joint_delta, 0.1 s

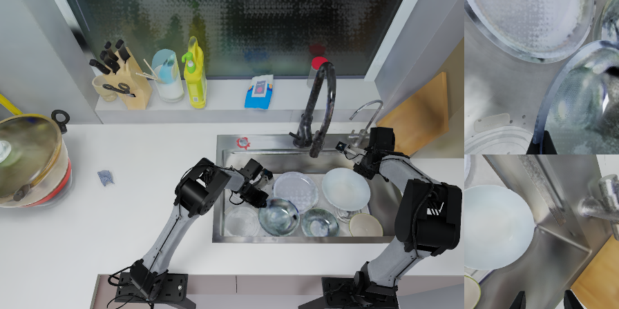R joints -8 103 63 -20 8 -67, 418 -392 277, 47 -21 -86, 70 -50 51, 34. L joints -38 146 86 -13 30 -4, 326 -47 89, -11 -54 -83, -59 -64 49, 4. Camera -104 49 1167, 52 3 -85, 3 -100 -2

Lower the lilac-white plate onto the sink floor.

R500500500500500500501 L492539499542499495496
